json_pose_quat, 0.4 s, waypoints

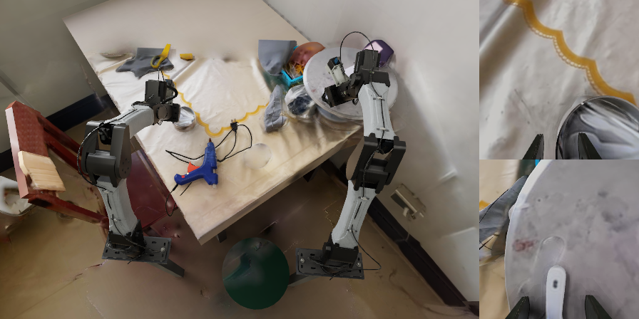R 540 -304 164, 48 27 -83, 48 -88 0, 49. L 508 275 54, 60 -4 -80, -7 -100 0, 31. Camera -143 -31 956, 46 3 -89, 7 -100 0
{"right": {"position": [0.540, -0.304, 0.164], "rotation": [0.074, -0.927, -0.238, -0.280], "gripper": 0.049}, "left": {"position": [0.508, 0.275, 0.054], "rotation": [0.011, 0.948, -0.034, 0.316], "gripper": 0.031}}

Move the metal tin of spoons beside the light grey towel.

{"right": {"position": [0.528, -0.305, 0.142], "rotation": [0.075, -0.939, -0.224, -0.251], "gripper": 0.048}, "left": {"position": [0.505, 0.277, 0.041], "rotation": [0.010, 0.951, -0.034, 0.308], "gripper": 0.030}}
